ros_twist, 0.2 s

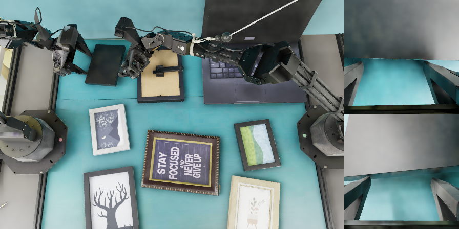R 258 197 26, -9 71 -70, 93 -20 -32, 65. L 282 328 14, -9 -59 -80, -99 15 0, 65. Camera -161 32 830, 29 0 -96, -2 -100 0

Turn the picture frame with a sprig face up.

right_twist: {linear: {x: 0.009, y: -0.007, z: 0.021}, angular: {x: 0.24, y: -0.06, z: 0.45}}
right_gripper: {position: 0.065}
left_twist: {linear: {x: 0.000, y: 0.009, z: -0.004}, angular: {x: 0.00, y: 0.00, z: 0.00}}
left_gripper: {position: 0.065}
